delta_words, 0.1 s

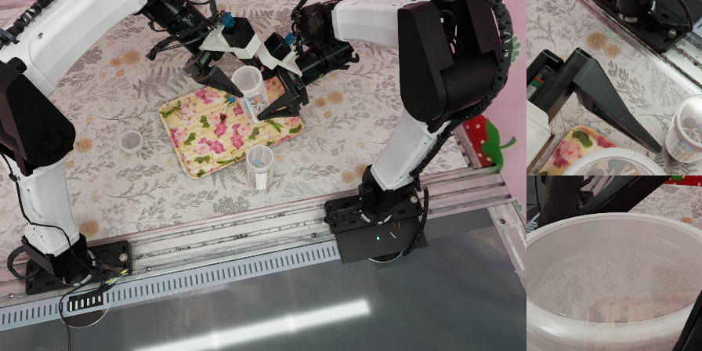R -14 544 369, -87 26 -42, -43 2 90, 79. L -29 480 366, 70 63 -32, -51 13 -85, 56. Camera 710, 1 93 36, 100 -1 0

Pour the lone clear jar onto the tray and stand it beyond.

R left 3 away 1 tipaway 1 ccw 1 close 1 L right 0 tipaway 0 close 16
